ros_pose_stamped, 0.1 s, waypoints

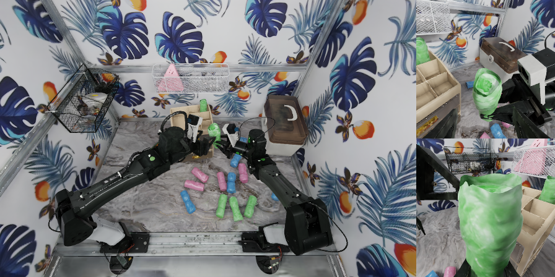R 353 -92 285, 46 88 -11, 88 -47 -3, 26. L 327 -52 348, 70 -66 -28, -63 -75 20, 67. Camera -116 -58 886, 62 0 -78, 0 -100 0
right_pose: {position: {x: 0.3534, y: -0.0920, z: 0.2854}, orientation: {x: -0.644, y: -0.377, z: -0.565, w: 0.351}}
right_gripper: {position: 0.0262}
left_pose: {position: {x: 0.3267, y: -0.0523, z: 0.3478}, orientation: {x: 0.770, y: -0.217, z: 0.531, w: 0.279}}
left_gripper: {position: 0.0668}

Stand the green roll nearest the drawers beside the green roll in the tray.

right_pose: {position: {x: 0.3520, y: -0.0921, z: 0.2853}, orientation: {x: -0.642, y: -0.375, z: -0.570, w: 0.350}}
right_gripper: {position: 0.0000}
left_pose: {position: {x: 0.3485, y: -0.0757, z: 0.3526}, orientation: {x: 0.763, y: -0.206, z: 0.526, w: 0.315}}
left_gripper: {position: 0.0676}
